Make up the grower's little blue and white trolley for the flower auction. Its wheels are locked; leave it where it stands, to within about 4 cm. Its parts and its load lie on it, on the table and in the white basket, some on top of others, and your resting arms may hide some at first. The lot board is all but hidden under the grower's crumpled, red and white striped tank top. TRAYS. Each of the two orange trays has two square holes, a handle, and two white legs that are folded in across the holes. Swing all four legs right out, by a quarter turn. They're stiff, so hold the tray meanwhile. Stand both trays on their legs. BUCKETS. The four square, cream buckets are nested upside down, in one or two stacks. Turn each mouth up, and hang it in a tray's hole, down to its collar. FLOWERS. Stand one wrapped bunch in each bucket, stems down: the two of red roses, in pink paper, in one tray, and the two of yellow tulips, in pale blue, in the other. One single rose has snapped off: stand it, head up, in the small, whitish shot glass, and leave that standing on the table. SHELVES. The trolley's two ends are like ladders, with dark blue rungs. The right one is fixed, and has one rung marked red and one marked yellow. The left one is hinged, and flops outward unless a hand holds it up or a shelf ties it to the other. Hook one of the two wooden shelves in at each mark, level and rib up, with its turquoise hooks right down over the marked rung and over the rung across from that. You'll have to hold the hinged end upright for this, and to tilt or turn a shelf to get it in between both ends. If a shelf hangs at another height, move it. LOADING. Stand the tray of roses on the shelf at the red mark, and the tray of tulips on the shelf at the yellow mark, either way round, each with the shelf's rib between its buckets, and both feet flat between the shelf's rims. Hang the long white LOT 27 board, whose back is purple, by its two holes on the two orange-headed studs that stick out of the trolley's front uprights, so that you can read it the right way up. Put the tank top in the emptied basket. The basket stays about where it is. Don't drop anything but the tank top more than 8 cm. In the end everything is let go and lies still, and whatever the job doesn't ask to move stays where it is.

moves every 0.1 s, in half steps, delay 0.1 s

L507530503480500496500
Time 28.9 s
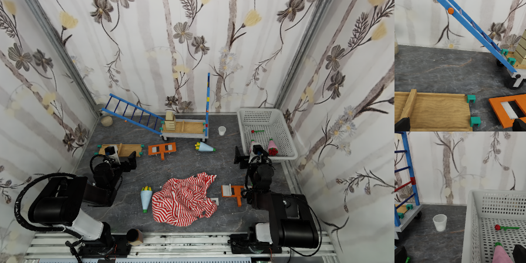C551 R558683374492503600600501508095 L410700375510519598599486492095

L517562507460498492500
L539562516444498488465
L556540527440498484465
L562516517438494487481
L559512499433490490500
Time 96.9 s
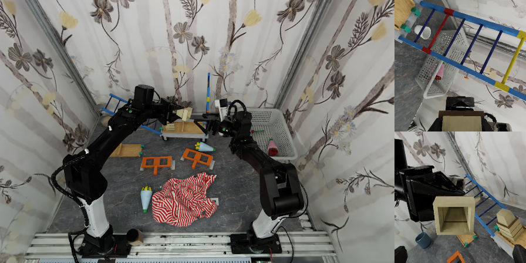C551 R500651390410500543537551578094 L481648398580542544521413544035

R436484523 L500504500
R439482527
R447484528
R467488523
R478490517502504501500
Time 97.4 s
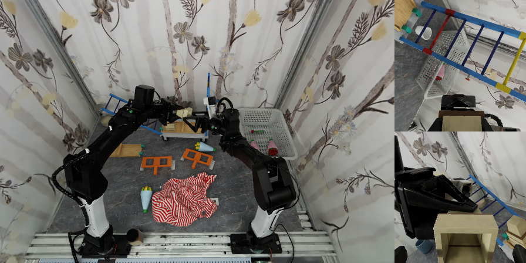C551 R488650393409500541536551578094 L482649398580542544522413545035

R489490511
R494488508
R498486506
R497484503
R497484503
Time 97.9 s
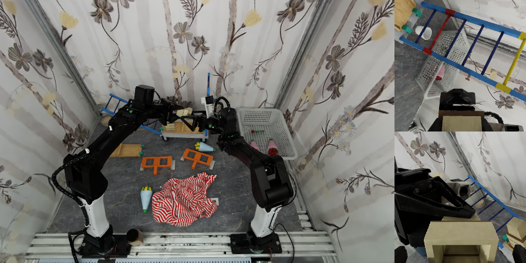C551 R487651394409500542536552578094 L482649398580542544522413545035

R497486503
R497488503
R497494501
hold
hold
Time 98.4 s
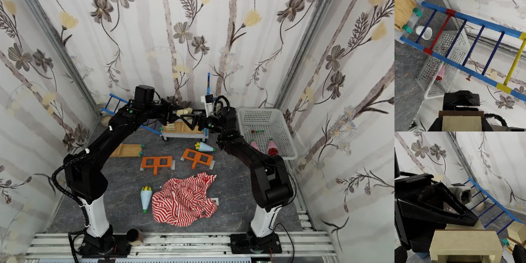C551 R486649395410499543536551578094 L481649398580542543522413545035

hold
R500500500500500500460
R500500500500500500460
R500500500500500500461
R501498498500500500482
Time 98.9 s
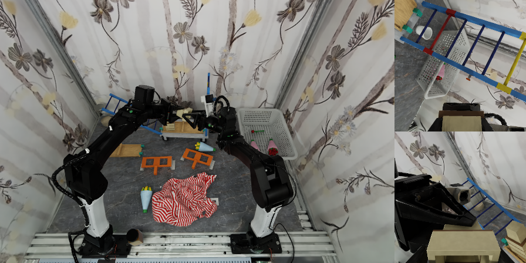C551 R486650395410500544538551577053 L482649398580542543522413545035

R498496495502498501489
R498496495502498501489
R498496495502498501489
R498496495
R498496495
R498496495
R498496495
R500496496
R500496496
R500496496
R500496496
R500496496
R500496496
R500496496
R500496496
R500496496
R500496496
R500496496
R500496496
R500496496
R500496496
R500496496
R499498497
R499496497
R499496497
R499498497
R499498497
R499496497
R499496497
R499498497
L499498497500502500518
R499498497 L496498494498502499518
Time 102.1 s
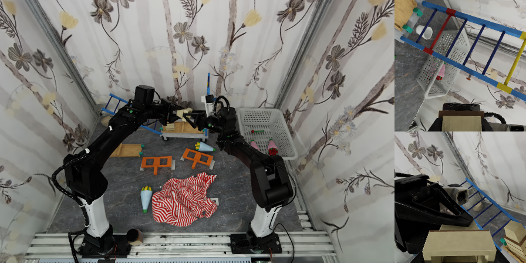C551 R487650395410499544538551577049 L482649398580542543522413545036

R500506500496500498490 L476490484497502501513
R510524517489510495490 L456482471
R525566523478522476490 L430478460505500509500
R536606523470532457490 L417468450514500514500
R558650500467538428490 L424482449526500530530
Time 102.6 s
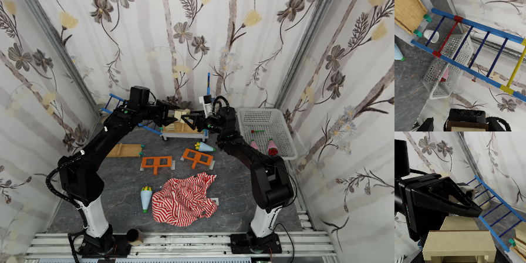C551 R485649392408501539534549580049 L474649396577545545523414546051

R578684478466540406490 L434506455535500545530
R591700447465530392490 L441540460535500556516
R602704421462520387490 L442562467534500564500
R601692423459506384490 L452564485533502572500
R599676428458496383490 L461556501533506577500
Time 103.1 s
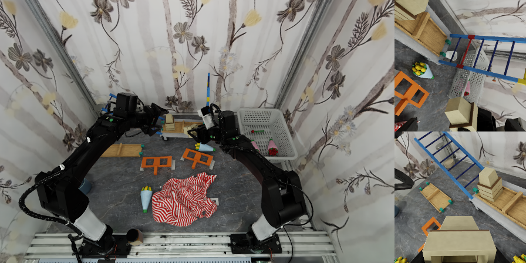C551 R495668383424544548564534569049 L462653388563555555546417531081

R583646461457482380490 L467542517534508581500
R568620487457470380490 L467542523532510585500
R567612489452458381490 L465542527527510587500
R578616468445448377490 L467542532523512590500
R587608447444442384490 L467534532520514588500
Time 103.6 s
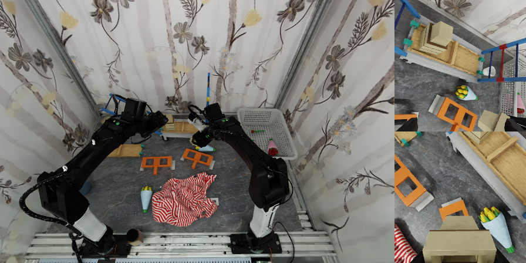C551 R499682384457585531564505577049 L458661389537567564581443512081

R587594441446438391490 L469526528519514586500
R579594446455452414490 L473518523515514580500
R567594458466466436490 L476514521512514574500
R564580460472480454490 L494514536509512558500
R557562467476490464490 L505516552505510541500
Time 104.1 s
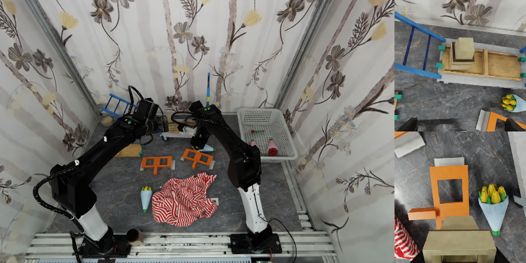C551 R501692383488599511538495592049 L455667393512571569599484499081

R554556468476496469490 L520520573503506525500
R552552469476498469490 L529528581500504515500
R550552469475498470490 L528538583501502509500
R550550469477498471490 L525546582
R547550470477500471490 L494542562498504506500
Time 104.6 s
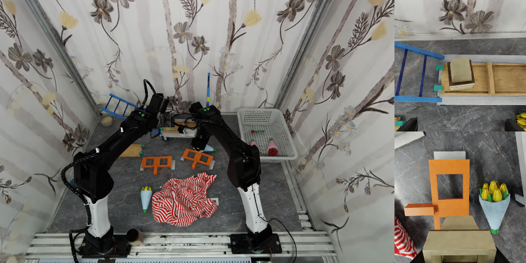C551 R502694383491599510535494593049 L460672407507571570600496494081

R545544471478500474490 L469532550497504503500
R537530472482500480490 L412494509495506502500
R528512475486500486490 L375464477493508501500
R517498479492500492490 L361446443493510501500
R510496487 L365418424498510499500
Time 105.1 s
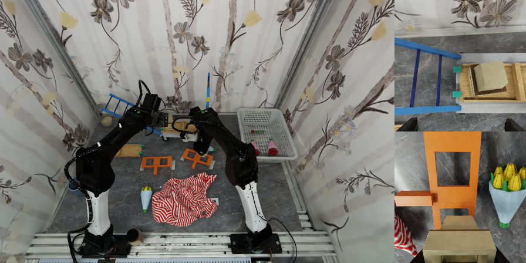C551 R507700380502600502534497594049 L446678411504576565600499495081

R503496493 L413422438504510500500
R500494496 L453452457503510499500
R498494499 L492490477498510499500
R497494501 L506518485491508501500
R497494501 L506518490493506501500
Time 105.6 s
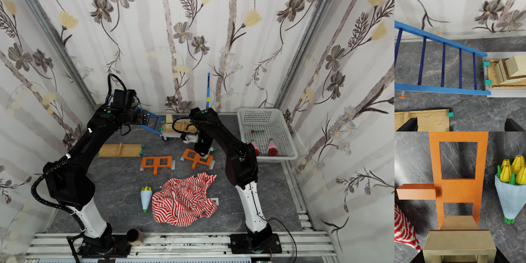C551 R508700379504600500534499594049 L429665403505573568600499494081

R497494501 L505510493496504500500
R497494501 L502510494
R497494501 L502508494
R497494501 L504506495
R497494501 L503504497
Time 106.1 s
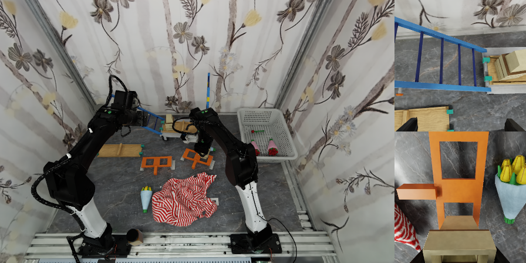C551 R508700379504600500534499594049 L429666402506574567600499492081

R497494503 L502502496
R497494501
R497494503
R497494501
R497494501
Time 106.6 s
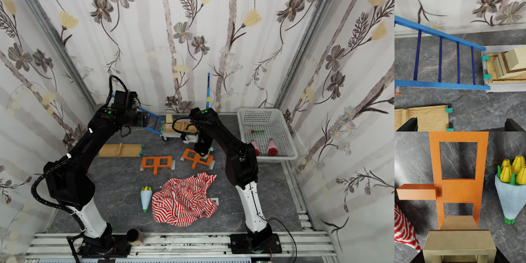C551 R508700379504600500534499594049 L429667402506575566600499492081

R499494502
hold
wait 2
R498506504
R497514507504500502490
R500522504
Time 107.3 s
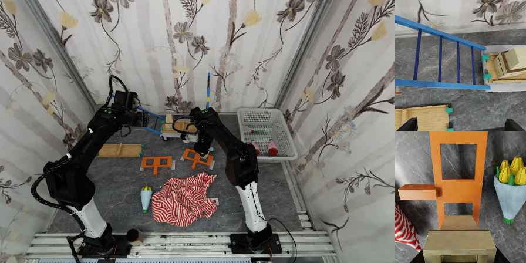C551 R507700379503600501534498594049 L429667402506575566600499492081

R503530497
R503522497500502500490
R502510501
R500502504
hold
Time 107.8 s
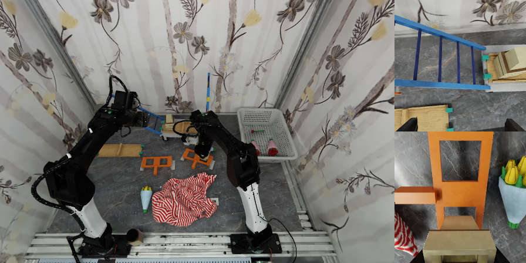C551 R508703378503600501534498594049 L429667402506575566600499492081

hold
R503504499
R503504499
hold
hold
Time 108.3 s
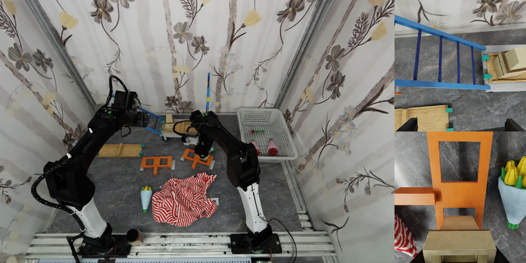C551 R508704378503600501534498594049 L429667402506575566600499492081

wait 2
R498504504
R497510507504500500490
R496522509
R496532509
R497540507
R497546507
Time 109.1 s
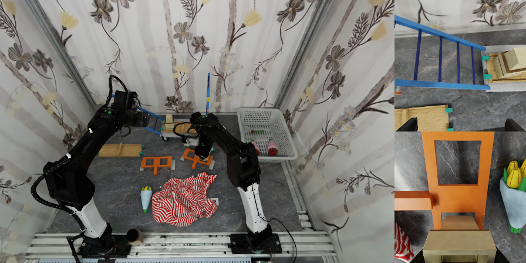C551 R508707378502600502535498594049 L429667402506575566600499492081

R498546504
R498538506502500501490
R498522506
R498510506503498499490
R498506504
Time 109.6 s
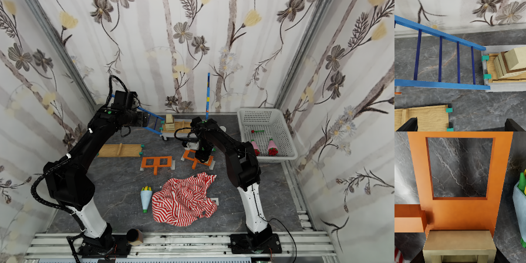C551 R508714378503600501535498594049 L429667402506575566600499492081

R499504502
R499504502
R499504502
R499504502
R499504502
R499504502
R501504503
R502504501
R502504501
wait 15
L519496521513496499500
L539492542526492500500
R504500495496500498514 L590502555538490496500
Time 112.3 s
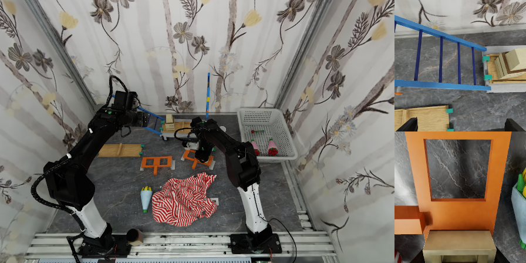C551 R508714378503600502535497594049 L430667402505574567600500492081

R506496492494500498514 L633508560548490494500
R509472484491500496511 L651532549545492491500
R507448473486500496500 L647554543538492487500
R503412477489502500500 L596570555524490490500
R501388481493502501500 L553574565513492495500
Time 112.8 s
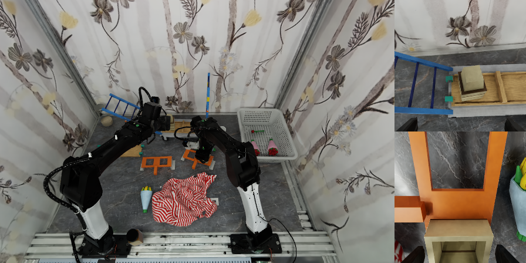C551 R509711378505600501534497594062 L456673406508558581600500491081

R496406490497502503500 L519552560508492497500
R494434493498502504500 L502530546505492498500
R499474487493502501500 L501502535506494496500
R501494483489502500500 L503488529509494495500
R500500485491502501500 L504490528509496495500
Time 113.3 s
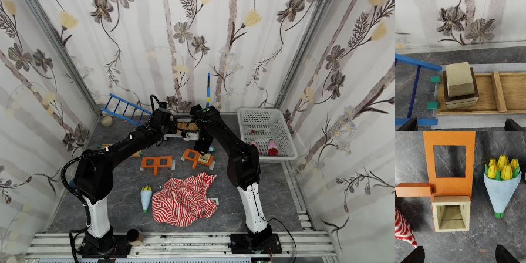C551 R508696380504600505534494594062 L460683411506558581600501492081

R496496488493502501500 L503498523506496496500
R496492490496502505500 L502502522503496497500
R496492490496502505500 L502504520503496497500
R497492492496502505500 L501504518
R494492493 L501504513
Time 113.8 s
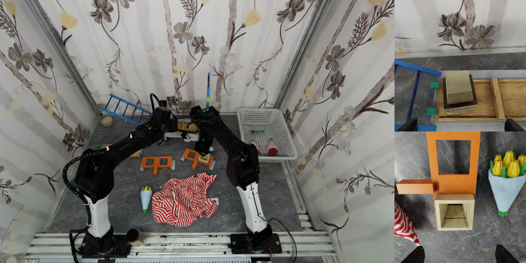C551 R509697379505600503534496594062 L461682413506556583600499494081

R493492495 L501500507
R495498496 L500496504
L500496500
hold
hold
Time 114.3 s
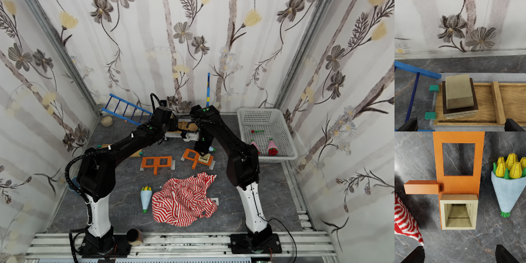C551 R508696378503600502534498594062 L461682414505555583600499495081

hold
L495508507499492502500
L491516516499484502500
L494528534497476501500
L498544547495474502500
L500552548495482502500
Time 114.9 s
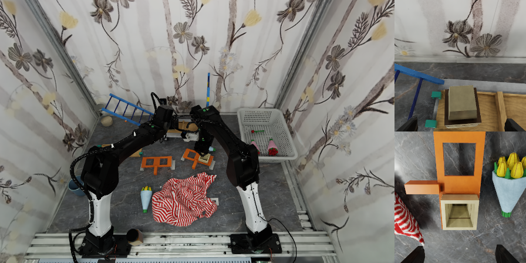C551 R508696378503600501535498594062 L461682419499553585600498502081

L498554542492490503500
R499496502 L495546528492496503500
R499496502 L491530522494498504500
L492520510
R501496503 L496514500
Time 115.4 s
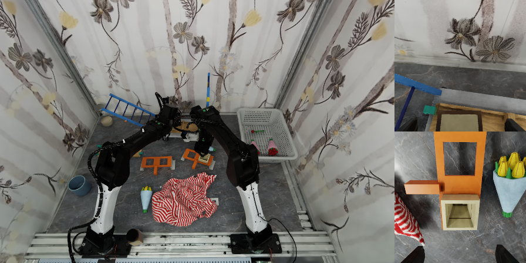C551 R508696378503600501535498594062 L461689428494554584600498508081

R501496503 L500514496495502502500
L502516494494502504500
L502516494494502504500
L502516494494502504500
L500516494494502504500
L502514494
L502510496
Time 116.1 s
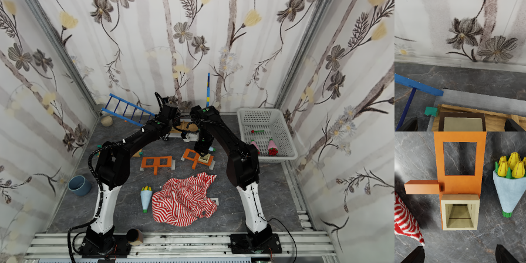C551 R508696378503600501535498594062 L460690428494554584600498509081

L503506497
hold
hold
hold
hold
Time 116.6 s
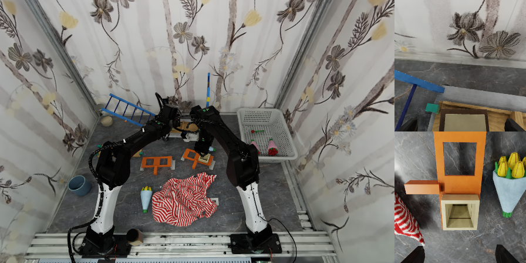C551 R508696378503600501535498594062 L460691427493556583600499509081

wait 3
R499500502
hold
R489498511506504507500 L500500500501500498460
R482498518508508512500 L500500500501500498460
R462478534522524535533 L500500500501500498460
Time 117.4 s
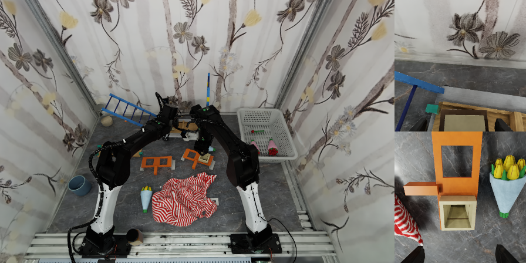C551 R507695379502600503535497594062 L460691428493555583600500509052

R446458547533538557533 L500500500501500498481
R440424545539550579518 L499500497500500500488
R437390552544556596500 L499502497497500501488
R439370542543554605500 L498490495497500501488
R442364530541548610500 L497478492495500502490
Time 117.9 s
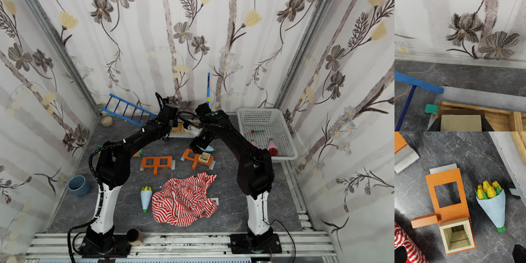C551 R502688382474594522558497581094 L460691428493556583600499508035

R450362510534536611500 L495456491
R459356494533526613500 L495436491
R461350490532516611500 L500420478500500496490
R459346489535508610500 L505414463500502489490
R434364533531500597500 L511424459497504464490
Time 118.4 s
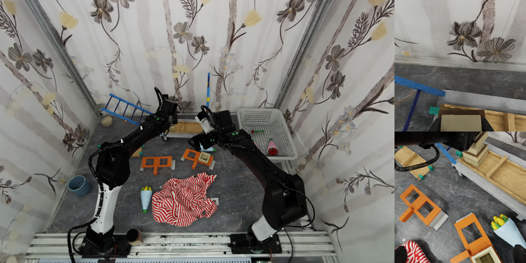C551 R499670379436561547572525565094 L460685427493557582600500508035

R418388572529494588500 L519418465498504436490
R402422600521490574500 L521430474494504409490
R394454603514486564500 L518454482488502393490
R396462584512488548500 L510470487479502388490
R399456562513490536500 L512470486476502386490
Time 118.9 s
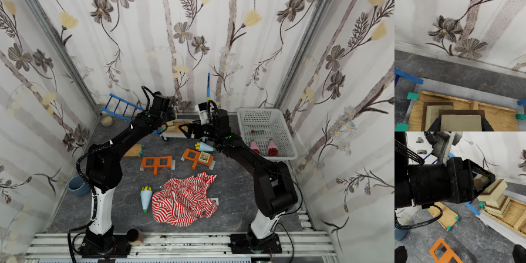C551 R484665393419528551558550565094 L462678423518560578592462508035

R427448535516492524500 L519452475471504386490
R453452519516494518500 L525440465469508387490
R480464511514498512500 L524432453463512390490
R490474509511498509500 L520424448463514391490
R492478510512498507500 L510412439459516396490
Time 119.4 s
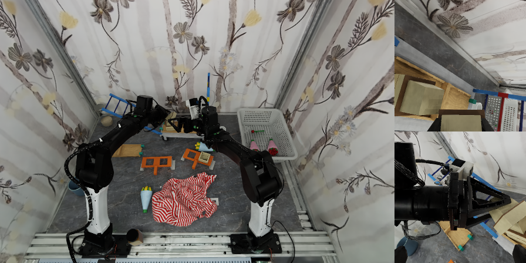C551 R473662399414519548550555567094 L460678421552555566552419527035

R492480510512498507500 L504404432455520399490
R492480508510498506500 L496400425453524405490
R492482508510498506500 L489402417450526408490
R493482506510498506500 L488418430457522430490
R495482502508498506500 L491434444469516450490
